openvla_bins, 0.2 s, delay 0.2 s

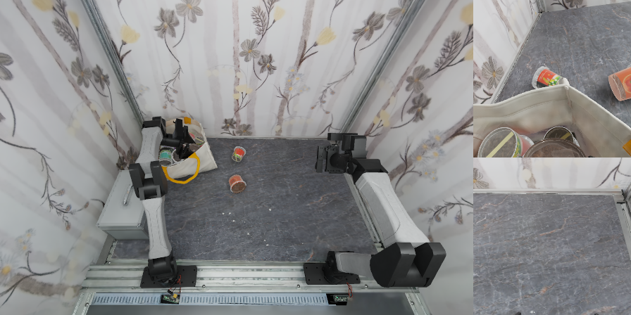R 362 41 820, 0 -14 99, 100 0 1, 74. L -207 -40 981, 86 11 50, 17 86 -49, 67. Camera 882, 2 -64 -77

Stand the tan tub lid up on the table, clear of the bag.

128 128 128 128 128 128 255 127 129 132 128 127 128 179
